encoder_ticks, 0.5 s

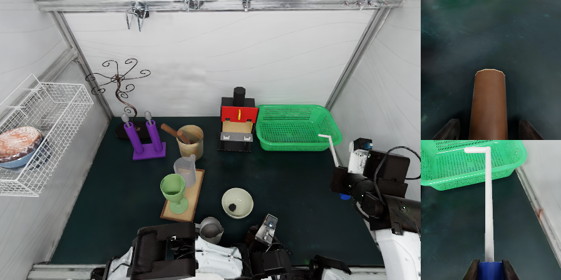R joints -14 47 59 -55 1 1, 242 -361 261, 73 -18 -66, -24 -97 0, 22. L joints -86 124 70 2 -43 -41, 147 -169 18, 72 -41 -57, -50 -87 0, 56. Camera -78 14 792, 65 1 -76, 1 -100 -1
1888,2578,2725,1427,2054,2056,22,1065,3460,2846,2071,1553,1581,56

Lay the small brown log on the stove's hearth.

1888,2578,2725,1427,2054,2056,0,1067,3447,2850,2048,1557,1580,0
